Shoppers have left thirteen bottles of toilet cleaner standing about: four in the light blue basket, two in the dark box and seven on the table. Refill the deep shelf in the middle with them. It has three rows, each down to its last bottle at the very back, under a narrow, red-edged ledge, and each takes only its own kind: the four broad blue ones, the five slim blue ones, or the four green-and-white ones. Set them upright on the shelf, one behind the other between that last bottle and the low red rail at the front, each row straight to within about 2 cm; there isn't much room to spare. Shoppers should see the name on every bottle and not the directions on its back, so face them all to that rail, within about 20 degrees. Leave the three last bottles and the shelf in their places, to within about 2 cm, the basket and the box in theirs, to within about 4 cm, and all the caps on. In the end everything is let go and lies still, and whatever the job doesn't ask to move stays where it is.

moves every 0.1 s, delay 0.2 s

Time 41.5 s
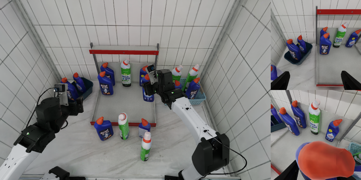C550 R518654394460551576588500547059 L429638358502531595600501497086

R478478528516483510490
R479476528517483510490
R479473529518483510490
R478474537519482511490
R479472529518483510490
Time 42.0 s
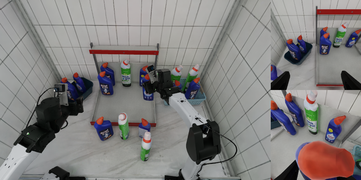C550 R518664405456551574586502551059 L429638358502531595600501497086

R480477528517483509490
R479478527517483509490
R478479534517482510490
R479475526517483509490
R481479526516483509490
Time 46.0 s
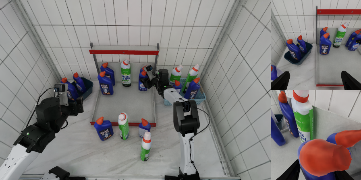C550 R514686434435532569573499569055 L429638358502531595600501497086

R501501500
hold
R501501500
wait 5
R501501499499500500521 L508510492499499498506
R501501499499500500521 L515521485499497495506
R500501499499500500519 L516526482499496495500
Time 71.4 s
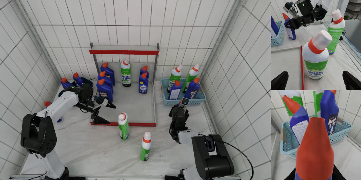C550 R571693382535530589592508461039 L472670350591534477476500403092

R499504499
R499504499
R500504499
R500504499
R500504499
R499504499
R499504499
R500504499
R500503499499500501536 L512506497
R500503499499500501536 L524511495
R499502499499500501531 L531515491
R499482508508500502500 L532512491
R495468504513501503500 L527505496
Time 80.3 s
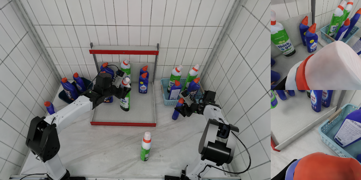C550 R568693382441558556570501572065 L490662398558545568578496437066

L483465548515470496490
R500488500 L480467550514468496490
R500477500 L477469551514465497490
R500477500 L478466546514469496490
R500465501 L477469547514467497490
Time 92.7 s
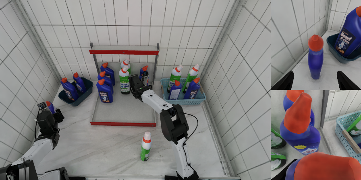C550 R517689419527558577594501466065 L378685367451534580585500552072

R500504498498500499524 L484514527
R501505497 L484505531503502502500
R498499488 L487490533507502503500
R495492480 L487486531508502504500
R493485468498498499500 L489487526507502503500
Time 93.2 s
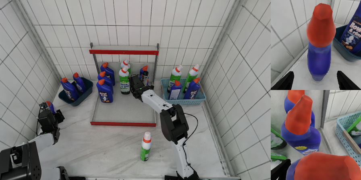C550 R517689419527557577594502466091 L373695373452540578585501552072

R491477460499496499500 L491490522505501503500
R493478464499497500500 L493490518504501503500
R500483464500492499500 L496490514504501503500
R508492462500487498500 L497490511503501502500
R509500466499486497500 L498491509503501502500
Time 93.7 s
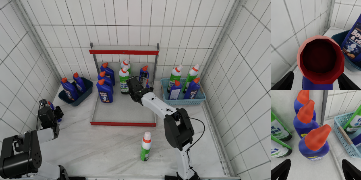C550 R514680407523557579595503470091 L371695379452537580586501552072

R504493470502481499500 L498491508502501502492
R502489472504478501500 L498492508502501502492
R501494478502481501500 L498492508
R501492478503479501500 L498494506
R502492476504476501500 L498496503
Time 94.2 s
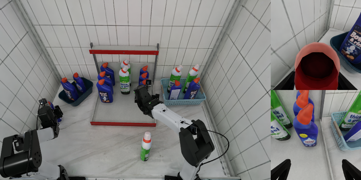C550 R521680390510557582599499488091 L370694380452535580586501551065

R501500478502480500500 L499498501
R501495476503478501500 L500499501500500500492
R499493474504475501500 L500500501500500500492
R499499477502479500500
R499496474503477500500 L501501500500500500460
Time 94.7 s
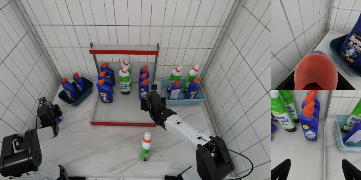C550 R526678380492554584600500509091 L370693381452534581586501551058

R498495471503474501500 L501500500500500500460
R498501475501478500500 L500500500500500500462
R499498472502477500500 L501500500500500500462
R497500467501473500500 L500500500500500500462
R500505456500469500500
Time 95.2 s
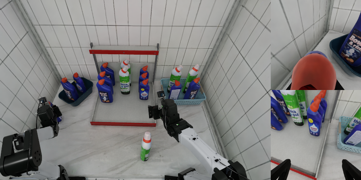C550 R531673370475548584596500529091 L370693381452534581586501551039

R502503452500468500500
R497504450500466501500 L501489500
R494507447499464501500 L500477500
R491509445497463502500 L501464499
R488509443497462502500 L501452499
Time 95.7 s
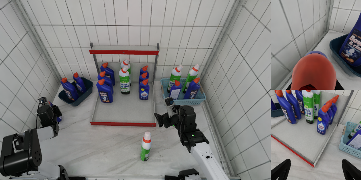C550 R538670356453543577585497553091 L370693381452536580586501551039

R484508440497462504500 L500453502505500501490
R481504438498462505500 L499457505508500502490
R477498438499462507500 L498466505509500502490
R475492439500463508500 L499471504508500502490
R474491442500467509500 L498468505510499503490
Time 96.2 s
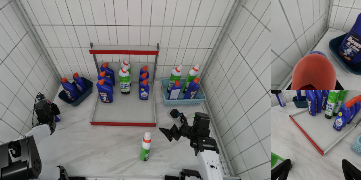C550 R539673338430545556561497579091 L371689380454542578587503550039

R475493448498471510500 L497465506511499504490
R478493454498476511500 L497465507511499504490
R483491466498483510500 L497470507510499503490
R485489472498487510500 L498479505507499502490
R486488477498489510500 L498490502504499501490
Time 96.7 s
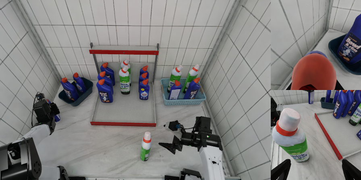C550 R533674323416544532534496594091 L371683380453538580587502550039

R487487479497490510500
R488487481496491509500 L499502499
R488488483496492509500 L500503499
R488488483496493509500 L500503499
R489488484495493509500 L500503499
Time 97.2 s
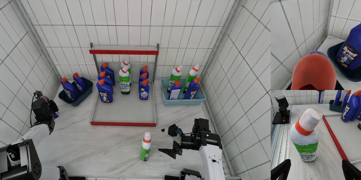C550 R531673318413542525525494597091 L370680381452534581586501551039

R490488485495494509500 L500503499
R491488488495495509500 L500504500
R492488491495497509500 L500503500
R493488492494497509500 L501503500
R493488493494498509500 L500503500
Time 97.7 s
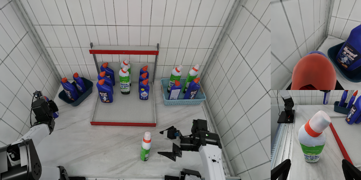C550 R530673315412542521520494598091 L370680381452534581586500551039

R493488493494498509500 L500503500
R493488494494498509500 L500503499
R495489495495499508500 L501503500
R496492496496499506500 L500503500
R498495497498500504500 L500503499
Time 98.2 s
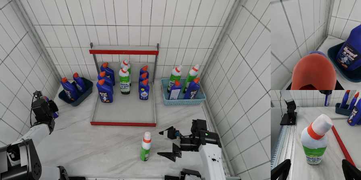C550 R528672314409538518518498598091 L370680381452534581586500551039

R499497499 L500503499
L501503500
L501503500
L500503500
L500503499
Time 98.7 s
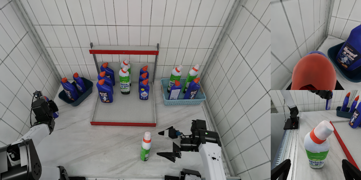C550 R528670313408535517518500598091 L370680381452534581586500551039

R489507503 L512495501499498500490
R478512505 L525487502499496500490
R480513505 L523487501499496499490
R486511514499506499500 L527484501501494499490
R489510522498508498500 L527482500502491500490
R485513518499506498500 L531483499502488501490
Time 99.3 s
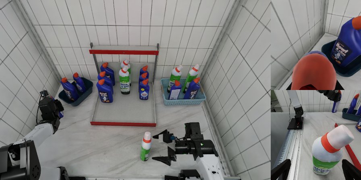C550 R521672311407534512513500599091 L379681383453537580586501551039

R490509516501506498500 L525484499502490500490
R491508517502507498500 L522488498502488500490
R492507516502507498500 L521492497501486500490
R489509514503506498500 L528497497499485500490
R493507514503506499500 L523500498498488500490
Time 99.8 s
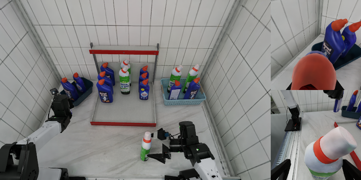C550 R516675312407535512514504599091 L393677384446534577582499557039

R492507514503506499500 L518510496498488501490
R491507513503505499500 L515518494497486502490
R492506512504505499500 L511519493497487502490
R496505512504505500500 L507523494497491502490
R499504512503505500500 L496525493498492502490
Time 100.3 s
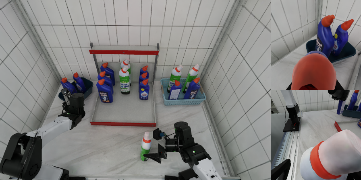C550 R512677313407536513515503599091 L406682386442535573578498563039

R500503511503505499496 L491526493499493503490
R500503510504504499500 L490531491498494504490
R500503510504504499494 L491528491497495504490
R500503508503503500500 L492522493498495504490
R500501505502502500495 L492512494499495503490
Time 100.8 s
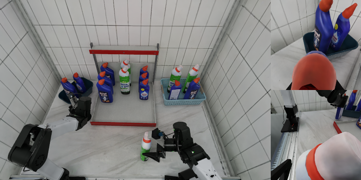C550 R512678315408536515517502598087 L408692386441536572576497564039

R499500503 L492507493498495503490
L492508491496496503490
L492508491495496504490
L492508491495496504490
L492508491495496504490
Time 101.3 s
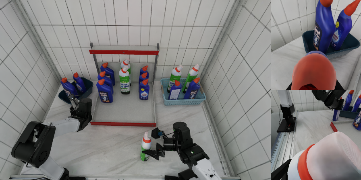C550 R512678317408535518519500598082 L408692386440534573576495565039

R500501499500500500460 L493508491495496504490
R500500499500499500460 L494508492495497503490
R500500499500500500460 L496507494496498503490
R500500499500500500460 L497507495496499502490
R500500499500500500460 L498507496496500501490
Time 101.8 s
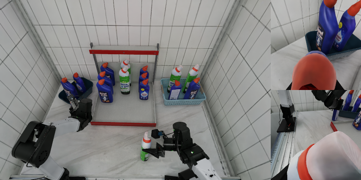C550 R512678317408535518519500598066 L407693385437533570574497568039

L499507497496501501490
L500507497496501501490
L500507497496501501490
L500507497496501501490
R501490499 L500507497497501501490
R501482499 L500507497497501501490
R501478499 L500507497497501501490
R500473500 L500506498496501501490
R498469501502499502490 L500506498496501501490
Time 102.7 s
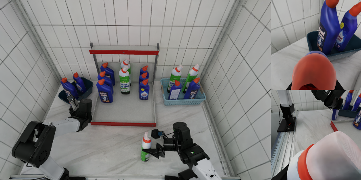C550 R512678316409538518520503598066 L406693385436532570573497568039

R497466502505498503490 L500506498496501501490
R497463502507497505490 L500505498497501501490
R496460503509497506490 L500505498497501500490
R495458503510497507490 L500505498497501500490
R495456504511497507490 L500505498497501500490
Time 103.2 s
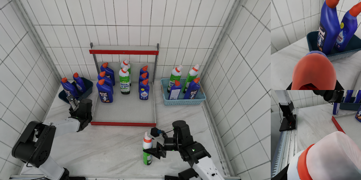C550 R513678315411543516522510597066 L406693385436532570573497568039

R495456504512497507490 L500505498497501501490
R494458504511496508490 L500505498
R494462504511496508490 L500505498
R494465503511496508490 L500505498
R494464503512496508490 L500505498
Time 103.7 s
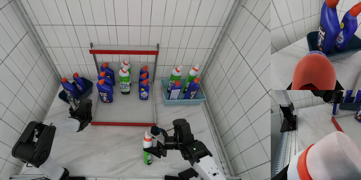C550 R513675316412544516523510597066 L406693385436532570573497568039

R494464503512496508490 L500505498
R494464503512496508490 L500504498
R495466503511496508490 L500504498
R495473501509496507490 L500504498
R497483500506497505490 L500504498
